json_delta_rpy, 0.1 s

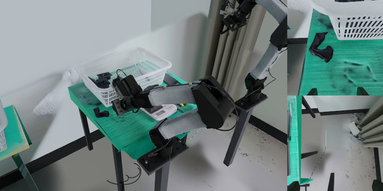R 267 -357 312, 47 -1 -88, -3 -100 0, 92. L 266 356 106, 78 2 -62, 2 -100 0, 50. Camera -399 695 692, 66 -47 -58, -58 -81 0

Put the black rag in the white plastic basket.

{"left": {"position": {"x": 7.4, "y": 21.0, "z": -8.6}, "rotation": {"roll": -0.7, "pitch": -2.0, "yaw": -1.5}}}
